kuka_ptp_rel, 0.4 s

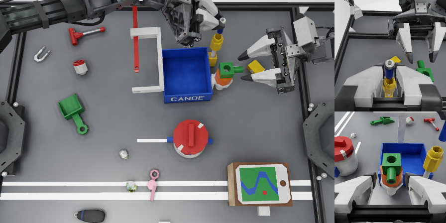R joints -66 -8 63 93 59 -142, 155 -195 142, -7 93 -37, 100 8 1, 45. L joints 30 27 -9 -65 30 76, 235 -128 216, 0 -88 -47, -100 -1 2, 13. Camera -158 -16 821, 29 1 -96, 0 -100 -1

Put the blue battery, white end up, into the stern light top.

R: GRIP(45.8)
L: PTP_REL {A1 -0.02, A2 0.38, A3 0.79, A4 -1.94, A5 -0.47, A6 2.21}
L: GRIP(0.0)
